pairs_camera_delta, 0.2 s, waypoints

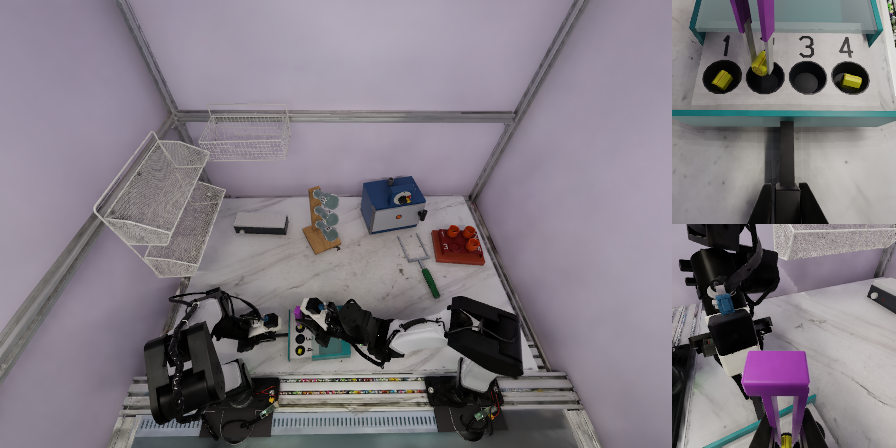R -95 260 765, -91 -7 41, 33 -73 60, 16. L -193 334 826, 68 42 61, 8 78 -62, 14. Camera 882, 1 -63 -78

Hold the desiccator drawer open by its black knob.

R: position x=+0 y=+8 z=+11 rotation rx=+0.3 ry=-0.1 rz=-0.5 grip=-2 | L: position x=+0 y=+0 z=+0 grip=-6
